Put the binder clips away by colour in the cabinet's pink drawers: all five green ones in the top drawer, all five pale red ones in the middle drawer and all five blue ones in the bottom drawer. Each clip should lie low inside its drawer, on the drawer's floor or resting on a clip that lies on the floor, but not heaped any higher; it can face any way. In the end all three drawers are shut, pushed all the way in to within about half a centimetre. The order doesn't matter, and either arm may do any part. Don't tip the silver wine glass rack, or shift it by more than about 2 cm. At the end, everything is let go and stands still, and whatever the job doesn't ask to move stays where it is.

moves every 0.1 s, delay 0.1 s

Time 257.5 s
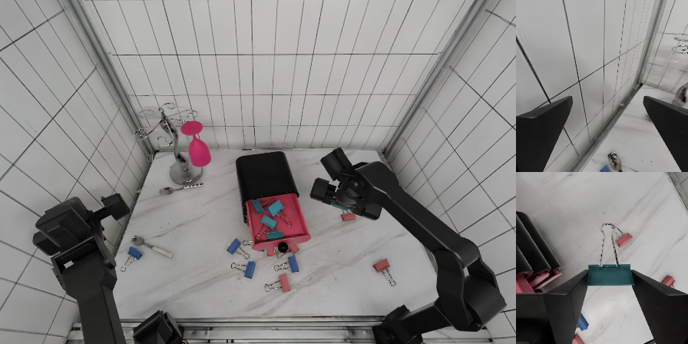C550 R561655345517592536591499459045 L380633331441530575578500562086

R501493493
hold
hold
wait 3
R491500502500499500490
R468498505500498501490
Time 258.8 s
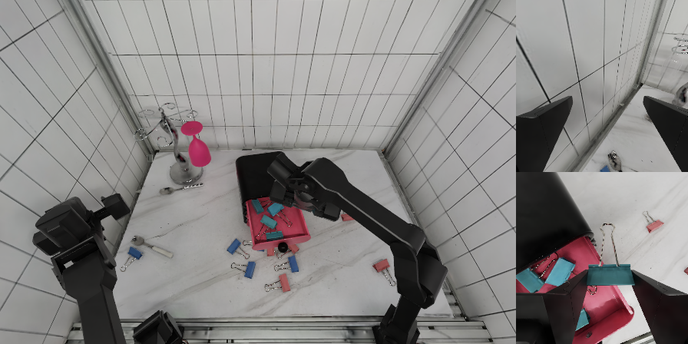C550 R527652341515591538593500464045 L380633331441530575578500562086

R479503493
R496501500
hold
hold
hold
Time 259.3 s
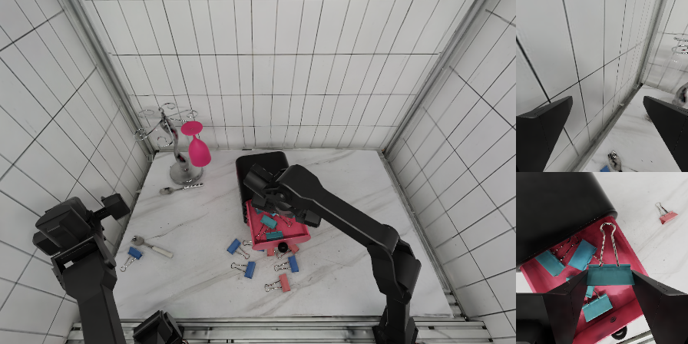C550 R518653338514591538593500465045 L380633331441530575578500562086

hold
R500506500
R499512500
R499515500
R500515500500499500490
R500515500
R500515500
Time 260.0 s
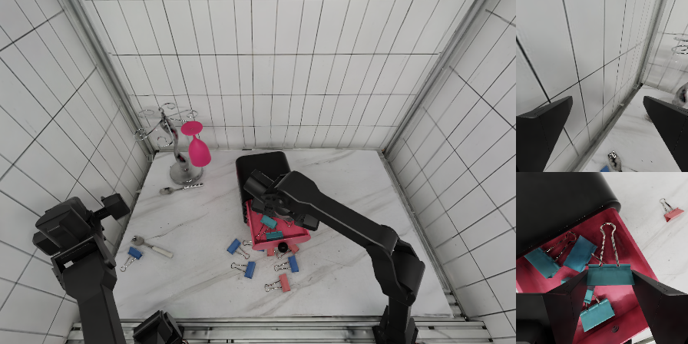C550 R518659339514591539594500465045 L380633331441530575578500562086

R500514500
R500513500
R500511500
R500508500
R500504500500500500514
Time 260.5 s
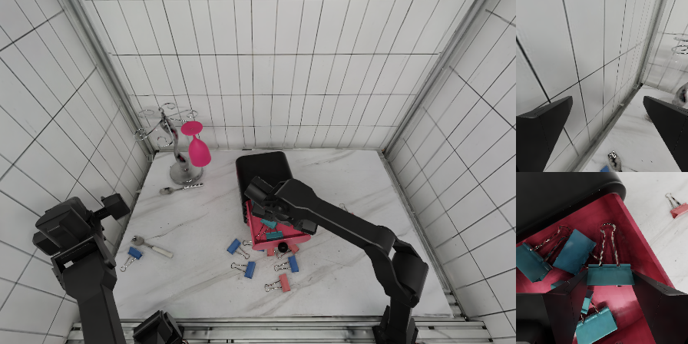C550 R518666339514591539594500465045 L380633331441530575578500562086

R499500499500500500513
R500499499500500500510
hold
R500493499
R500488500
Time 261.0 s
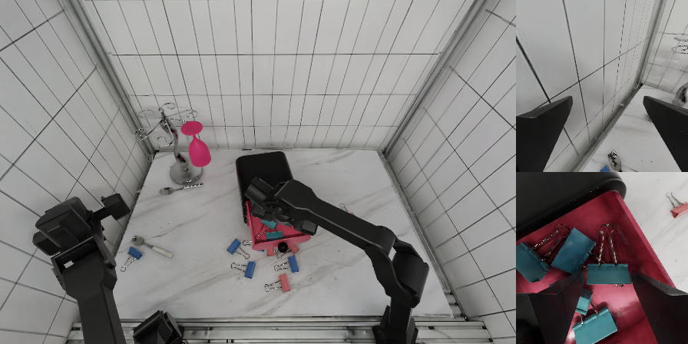C550 R518666339514591539594500465056 L380633331441530575578500562086

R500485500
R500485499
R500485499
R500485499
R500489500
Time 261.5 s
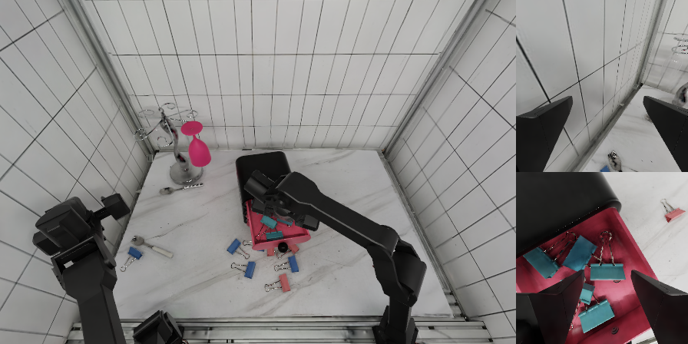C550 R518658339514591539594500465056 L380633331441530575578500562086

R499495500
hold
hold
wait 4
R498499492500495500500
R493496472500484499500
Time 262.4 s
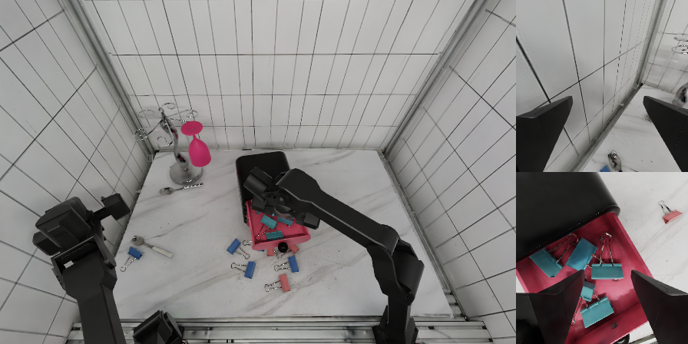C550 R518657338514591539594500466056 L380633331441530575578500562086

R490493451500472499500
R490494440500466500500
R496497443500468500500
R500500461500478500500
R501500484500491500500
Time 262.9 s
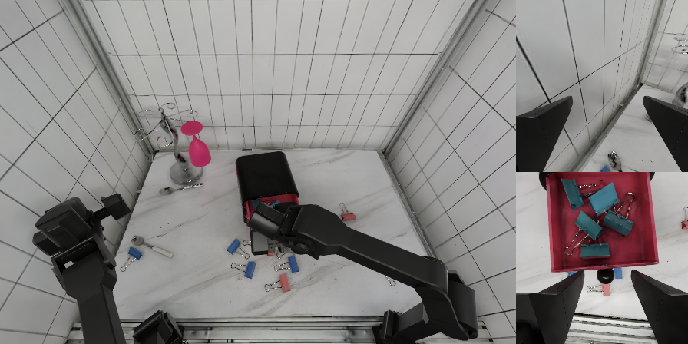C550 R515654315496591540599499512056 L380633331441530575578500562086

R501500497
hold
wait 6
R499508501
R498525501
R499539500
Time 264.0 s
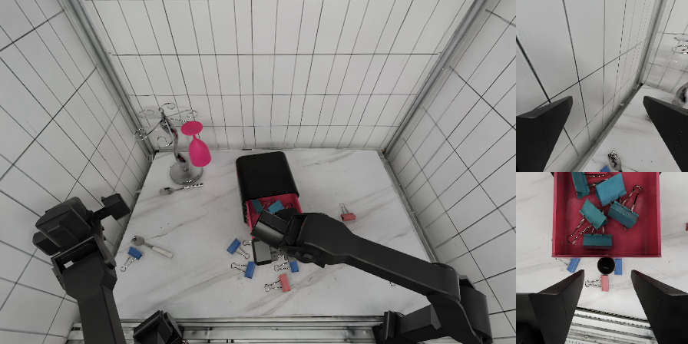C550 R515656313493591540599500517056 L380633331441530575578500562086

R500534500
R500516500
R499503500
hold
hold
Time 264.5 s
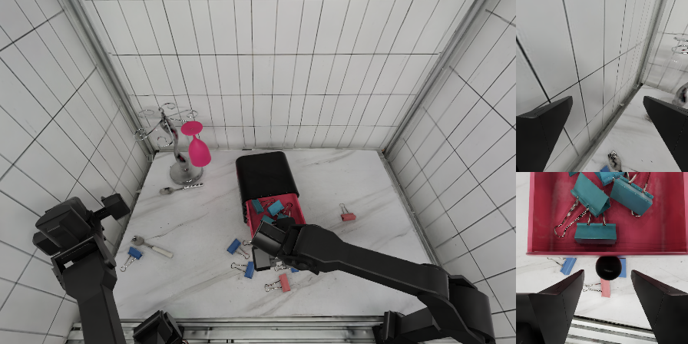C550 R515666313494591540599500517056 L380633331441530575578500562086

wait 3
R499501506
R498502512
R499501510
R498500509
R497499511
R497500515
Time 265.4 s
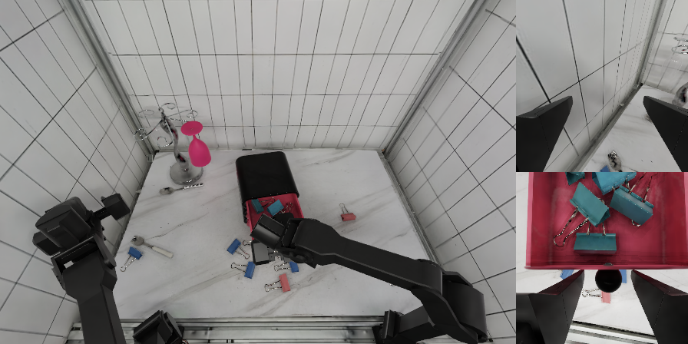C550 R514666317494591540599500516056 L380633331441530575578500562086

R497499515
R498500515
R497500515501500500500
R498500511
R498499511
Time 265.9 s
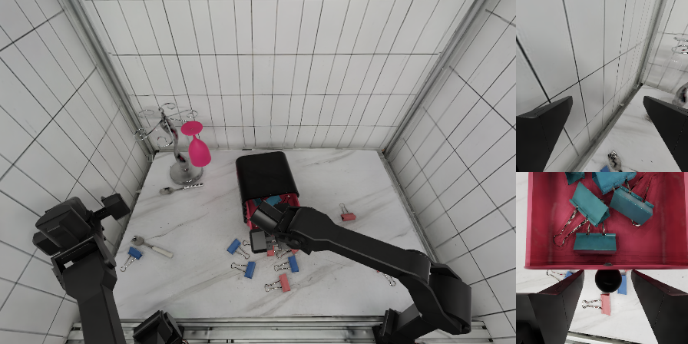C550 R513667324493591540599500516056 L380633331441530575578500562086

R498499513
R498499515
R497500515
R497500515
R497499515
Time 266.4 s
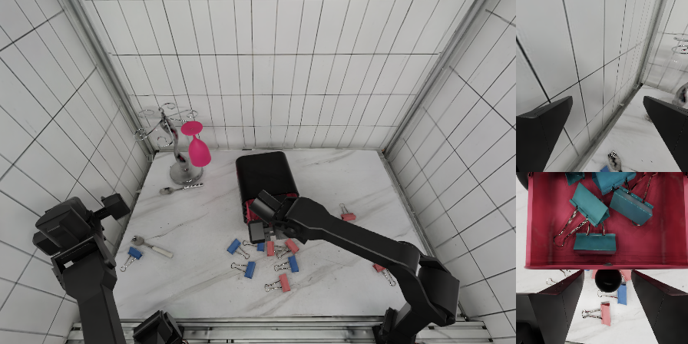C550 R512666331494591540599500516056 L380633331441530575578500562086

R498499510
R498499511
R498499513
R497499515
R498500515
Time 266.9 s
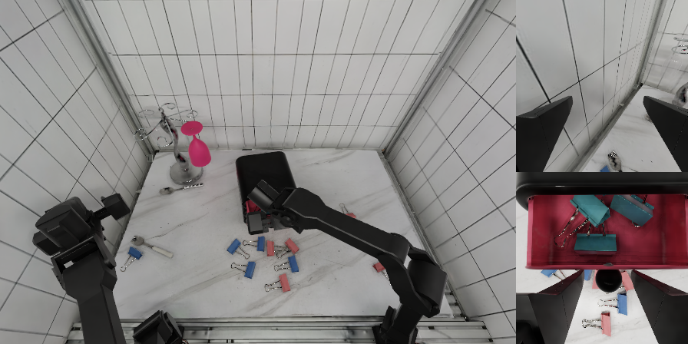C550 R510666337493591540599500516056 L380633331441530575578500562086

R497499515
R497500514
R499500510
R498500510
R498499513
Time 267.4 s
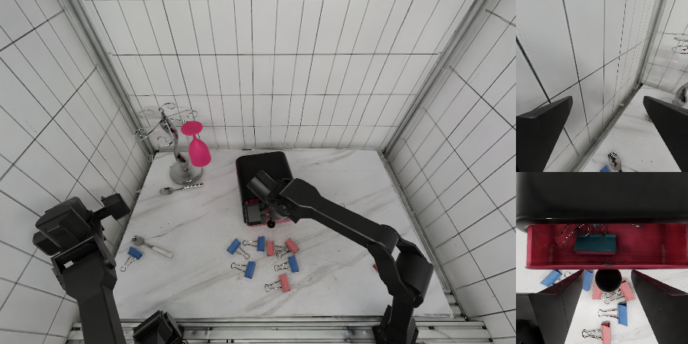C550 R509666343493591540599500516056 L380633331441530575578500562086

R497500515501499500500
R497499515
R497499515
R497500515
R498499510
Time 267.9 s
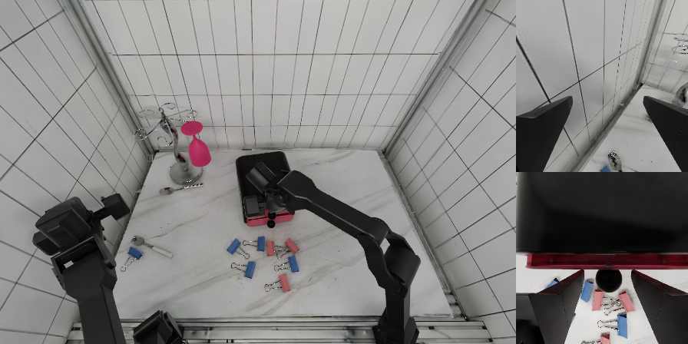C550 R508666350493591541599500517056 L380633331441530575578500562086

R499500507
R499499507
R499500506
R500500504
hold
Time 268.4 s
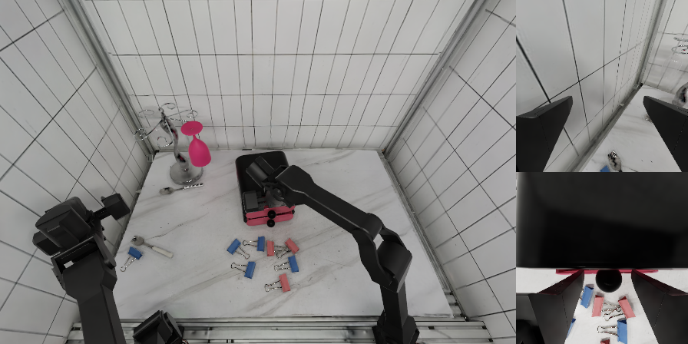C550 R507666354493591541599500517056 L380633331441530575578500562086

hold
R501499495
R502498491
R502498488
R502498489
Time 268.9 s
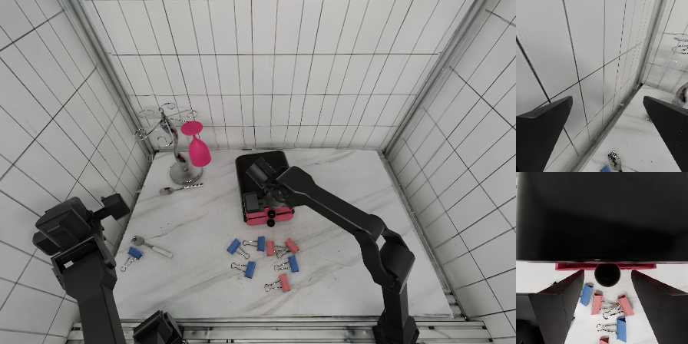C550 R508666352493591541598500517056 L380633331441530575578500562086

R501498492
R500493494
R501488495
R501485495
R501485495
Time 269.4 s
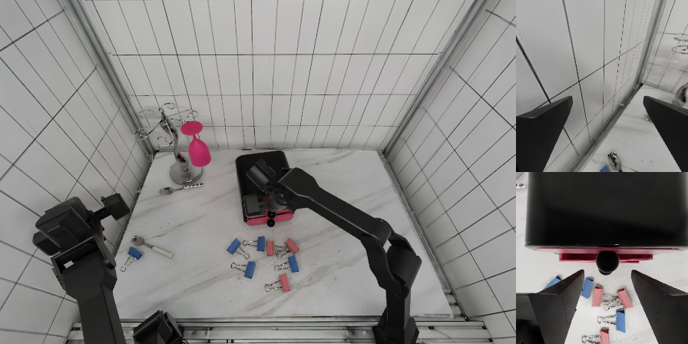C550 R508662349493591541598500517056 L380633331441530575578500562086

R500485495
R501486495
R501491497
R500497499
hold
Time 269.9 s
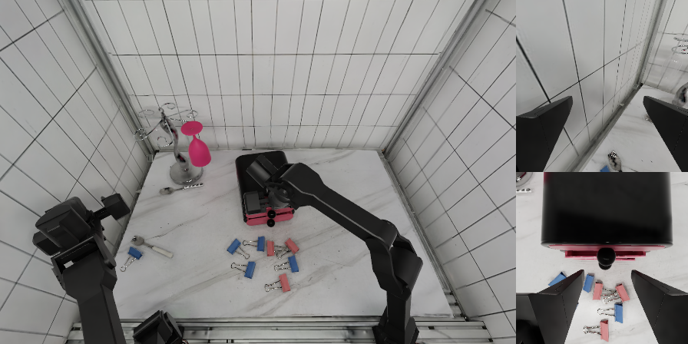C550 R509657347493591541598500517056 L380633331441530575578500562086

hold
hold
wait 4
R499504498
R495511494499502500500
R492524487499504500500
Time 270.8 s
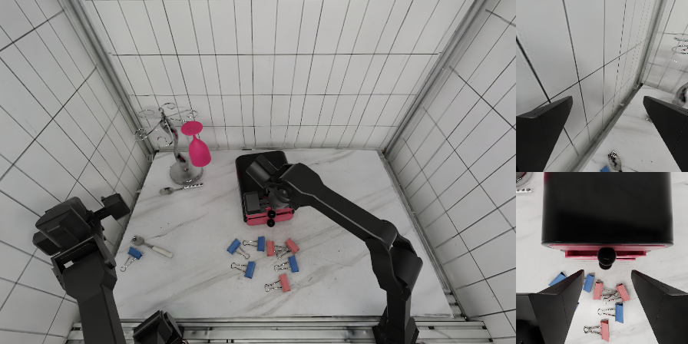C550 R508657346493591541599500517056 L380633331441530575578500562086

R488534480499505500500
R489542474499505500500
R492546470499505500500
R496549466499506500500
R501548465500506500500
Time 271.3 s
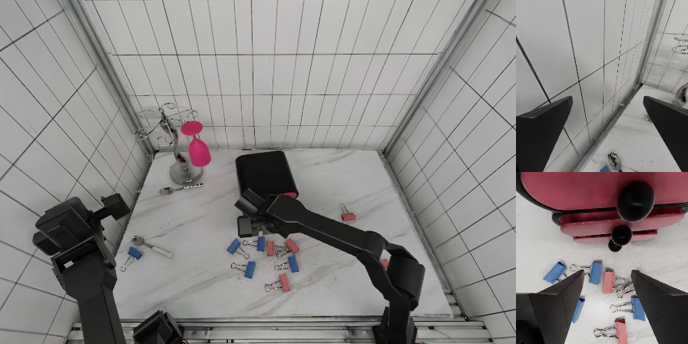C550 R504676334497592540600500509056 L380633331441530575578500562086

R505542467500506501500
R507536471500505500500
R507527477500503500500
R506517486
R503507495
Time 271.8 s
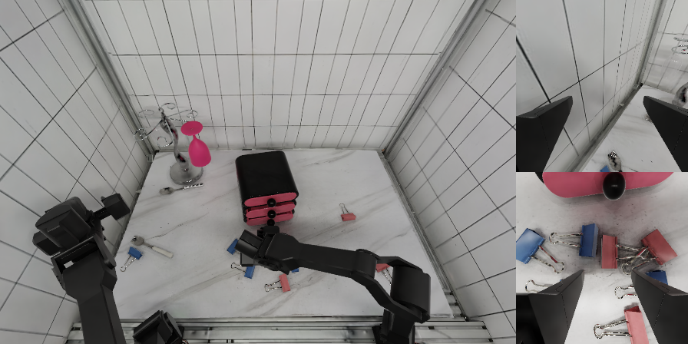C550 R507694320500591541600500501056 L380633331441530575578500562086

R501502499
hold
hold
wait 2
R501503503500501500487
R501506505500502500487
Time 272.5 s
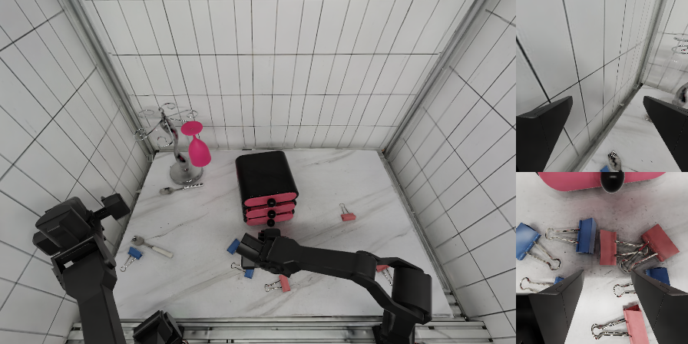C550 R507695319500591541600500501052 L380633331441530575578500562086

R501510506500501500494
R500512505500500500507
R500512505
R500511505
R501510504
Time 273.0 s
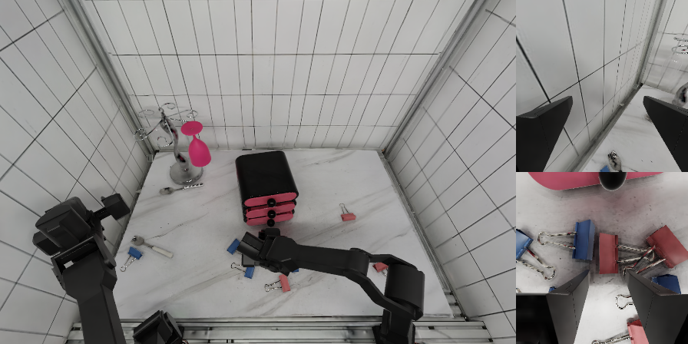C550 R507699322500591541600500499042 L380633331441530575578500562086

R500508503
R500507503
R500504501
R500501500500500500469
R501502500500500500469
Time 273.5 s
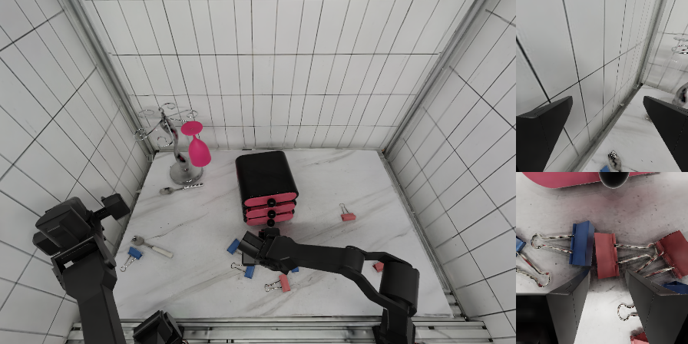C550 R507702323500591541600500499036 L380633331441530575578500562086

R501503499500500500481
R501501500500500500491
R500501500499500500492
R501501500499500500492
R501495500
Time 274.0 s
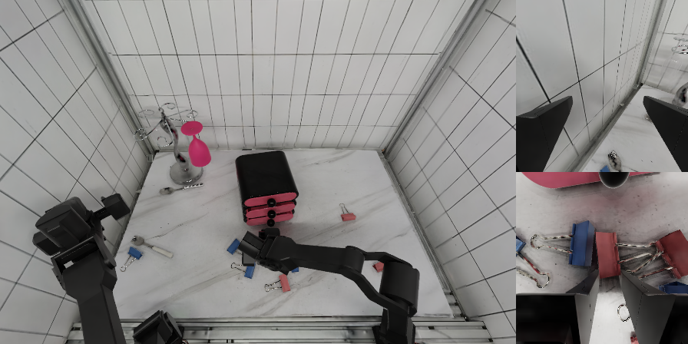C550 R507702323500591542600501499020 L380633331441530575578500562086

R501489499
R500484500
R499483501
R499486501
R500492501
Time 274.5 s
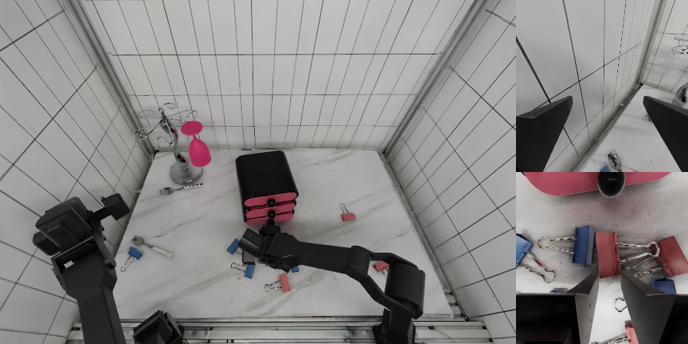C550 R507697323500591540600500499020 L380633331441530575578500562086

R500496501
hold
hold
R503497497
R514494487
R528490475
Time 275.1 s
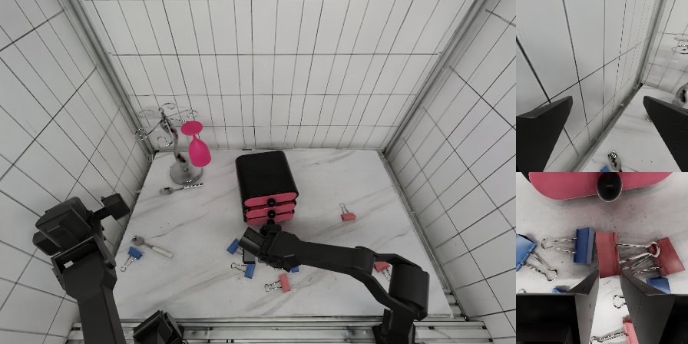C550 R509695322500591541600501499020 L380633331441530575578500562086

R541490466
R550494462500500499490
R552499463
R549504467
R540507474
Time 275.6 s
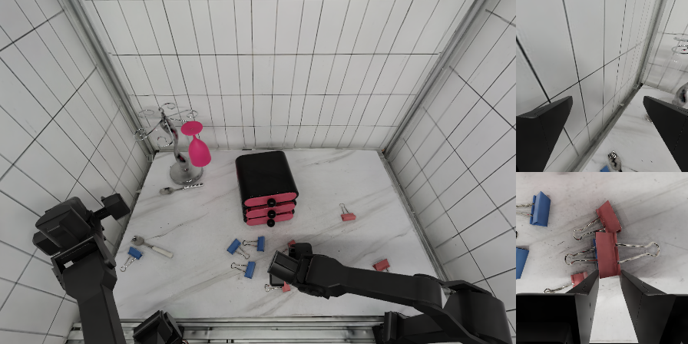C550 R530692305500591541600500500020 L380633331441530575578500562086

R525505485
R511502494
R502500499
hold
hold
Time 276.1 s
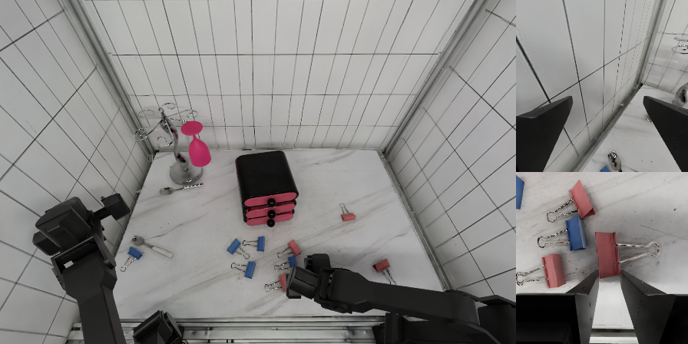C550 R539693300500591541600500500020 L380633331441530575578500562086

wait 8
R501506501
R500511501
R499515501
R498514501
R498513501
R499509500
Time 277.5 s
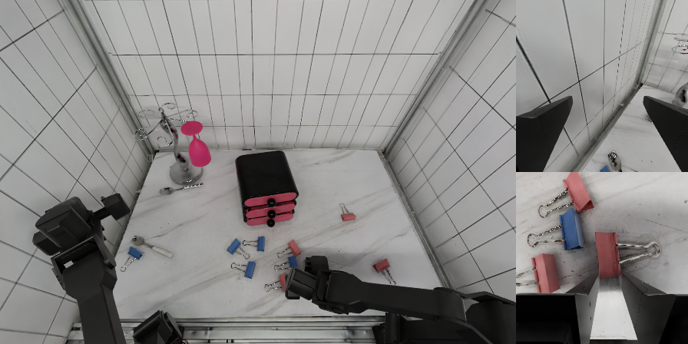C550 R539699300500591541600500499020 L380633331441530575578500562086

R500508500
R499507500
R499504500500500500517
R500501500500500500517
R500499500500500500513
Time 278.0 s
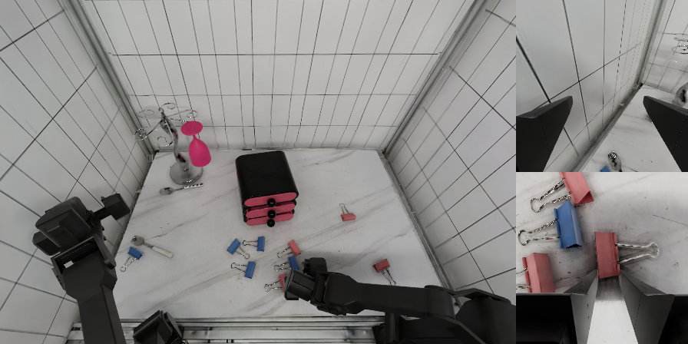C550 R539702300500591541600500499032 L380633331441530575578500562086

hold
R499493500
R499487500
R499484500
R500484500
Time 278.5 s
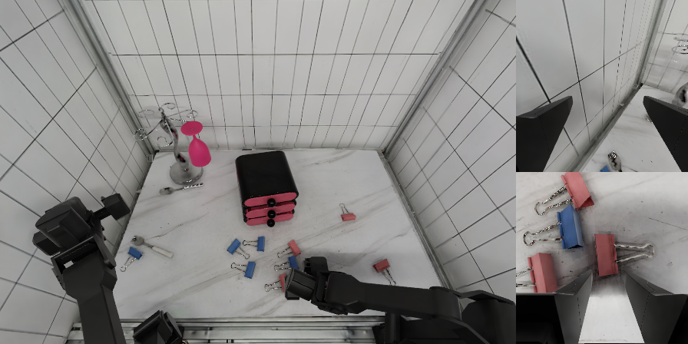C550 R539699300500591541600500499036 L380633331441530575578500562086

R500487501
R500489501500500500531
R500489500500500500531
R500492500500500500518
R500497500
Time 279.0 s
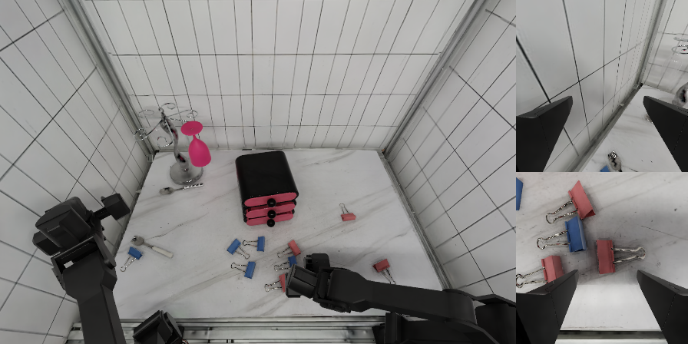C550 R539693300501591541600500499069 L380633331441530575578500562086

hold
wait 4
R502499502500501500500
R508499507499506501500
R515497515498513501500
R523496521498519502500
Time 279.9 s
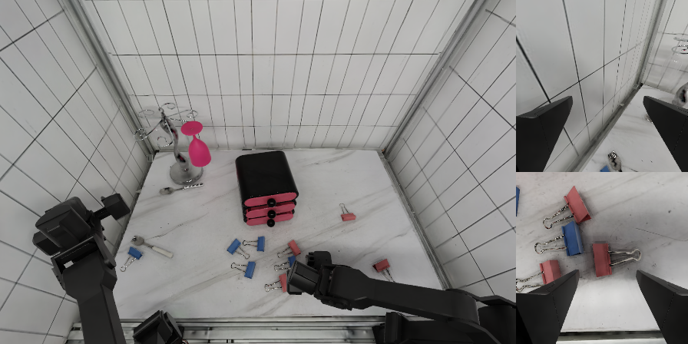C550 R541692302502591541600500494068 L380633331441530575578500562086

R530495524497524502500
R537494525497527503500
R543492524497530503500
R546492521497531504500
R548492516497532504500
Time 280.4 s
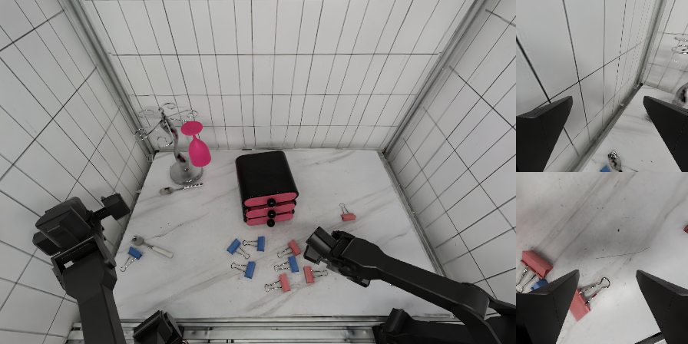C550 R558689314515593532587503451068 L380633331441530575578500562086

R547492511498531504500
R544492507499529503500
R540493504499526503500
R533494501499522503500
R524496499499516503500
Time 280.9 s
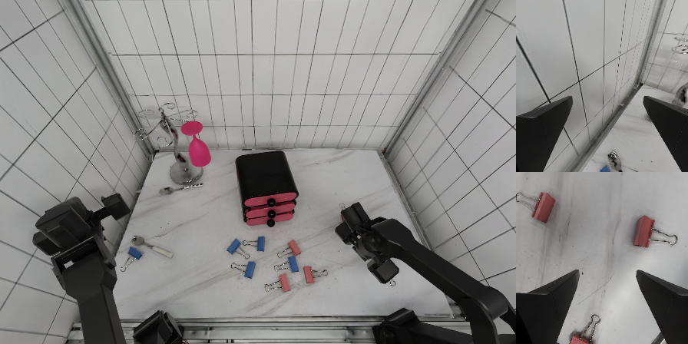C550 R580686318523595519552505415068 L380633331441530575578500562086

R514497499500509502500
R505499499500504501500
hold
hold
hold
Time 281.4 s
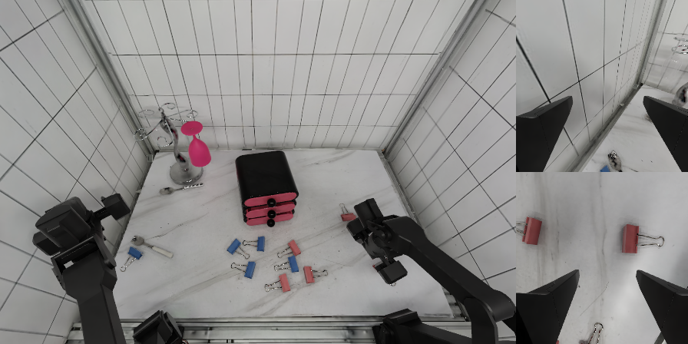C550 R585685318523596516541505409068 L380633331441530575578500562086

hold
L502501502499501500500
L507503508498504499500
L515506516497507497500
L524510522495510496500
L533513528492514495500
L542516531490517495500
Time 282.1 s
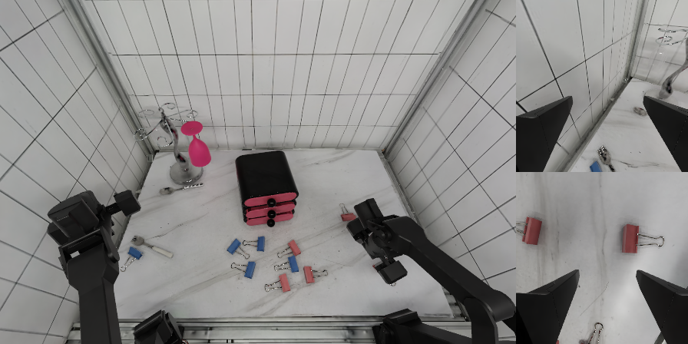C550 R585685318523596516541505409068 L388636338451537579585500553086

L551519532489519495500
L562522531488521495500
L570524528486523495500
L577526522484525497500
L582527515483526498500
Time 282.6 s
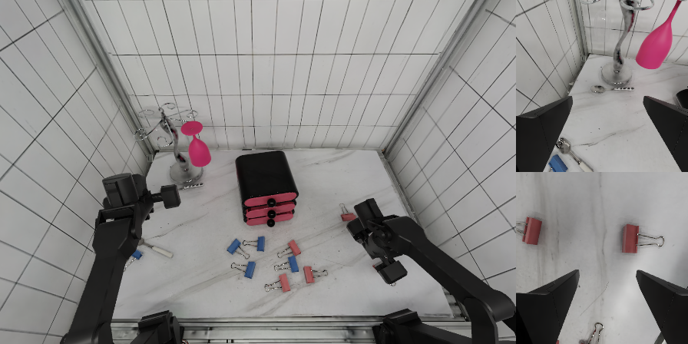C550 R585685318523596516541505409068 L417647353485558580598500519086

L588527506483527499500
L590527496483527501500
L588528486482527503500
L585527477483527505500
L580526468484526506500
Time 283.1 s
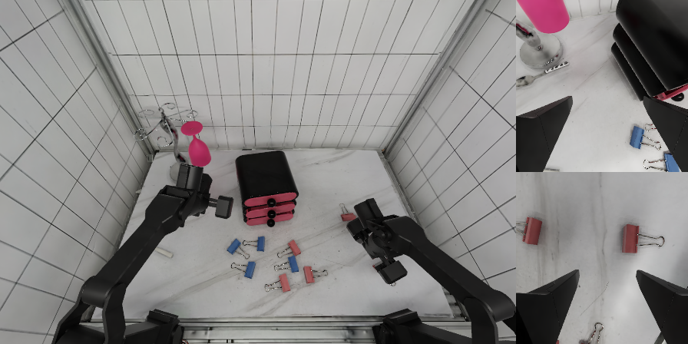C550 R585685318523596516541505409068 L461661352517580558596499472086

L574524462485525507500
L566523457486524508500
L557520455488522508500
L548518454490520508500
L540516456492518508500
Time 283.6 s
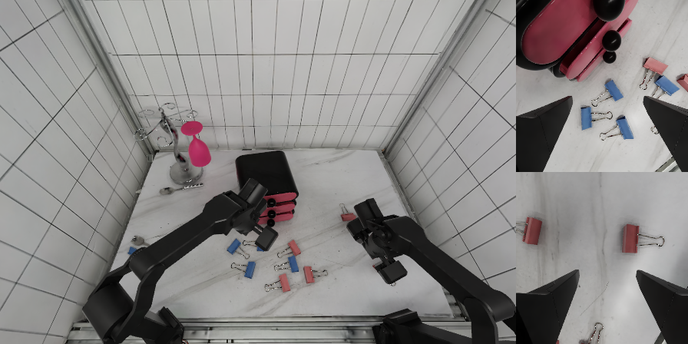C550 R585685318523596516541505409068 L495673333524593527576499435086

L531514461493516508500
L523510468495512506500
L516508477497509504500
L509503486498505502500
L503501494
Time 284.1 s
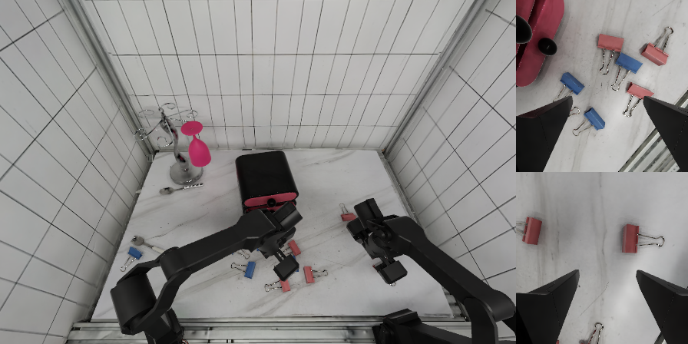C550 R585685318523596516541505409068 L508678316519597514560499420086

hold
hold
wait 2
L506502504
L520509514
L536518526
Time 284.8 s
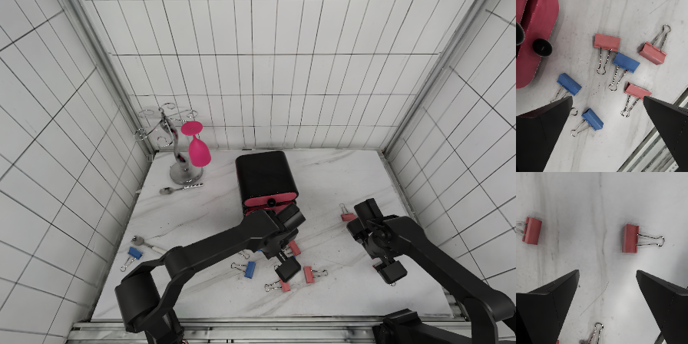C550 R585685318523596516541505409068 L510679317518598513559499420086

L543526531
L540529528
L527521519
L511510509
L503502501
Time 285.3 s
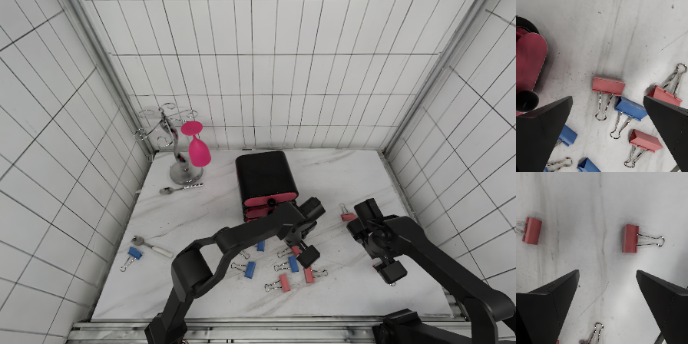C550 R585685318523596516541505409068 L526691329518598512559499420086

hold
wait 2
L501506501501500500482
L504510501501501499482
L504515499500501499494
L503513499499501500509
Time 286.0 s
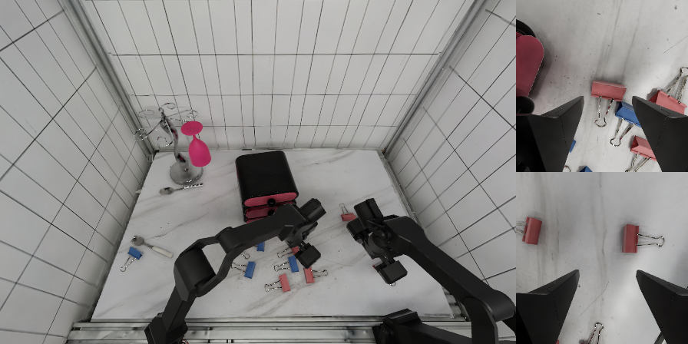C550 R585685318523596516541505409068 L527693329519597513559500419065

L502513500
L503514501
L502515502
L501512501
L501509501
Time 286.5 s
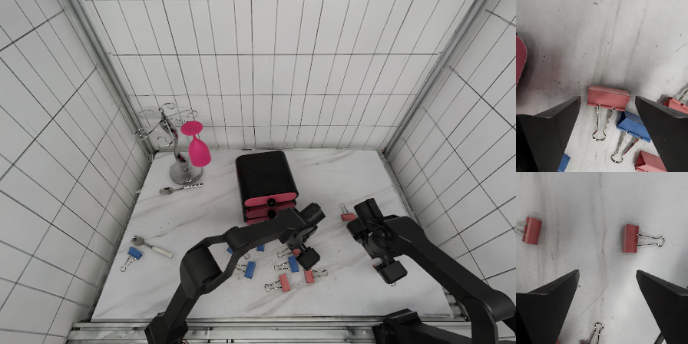C550 R585685318523596516541505409068 L529700329519597513559499419066

L501507500
L501505500500500500470
L500502500500500500470
L499501500500500500482
L499501499500500500489
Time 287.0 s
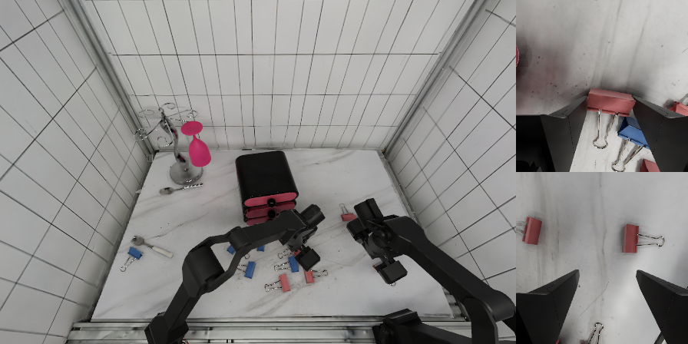C550 R585685318523596516541505409068 L529702330519597513559499419049

L500502499500500500489
L500501500500500500489
L499494499
L499488500
L500485500
